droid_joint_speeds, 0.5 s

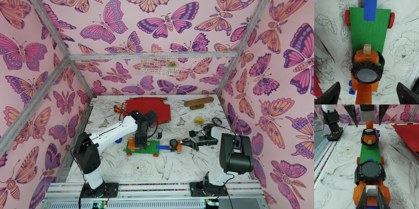R joints -9 94 45 -57 -71 -107, 230 -175 124, 5 95 -31, 100 -6 -1, 15. L joints -47 104 90 -76 -4 45, 239 67 147, 4 4 -100, -100 3 -4, 85. Camera -107 -27 906, 63 0 -77, -1 -100 -1

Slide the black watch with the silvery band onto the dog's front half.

[0.00, 0.00, 0.00, 0.00, 0.00, 0.00, 0.85, 0.00, 0.00, 0.00, 0.00, 0.00, 0.00, 0.07]
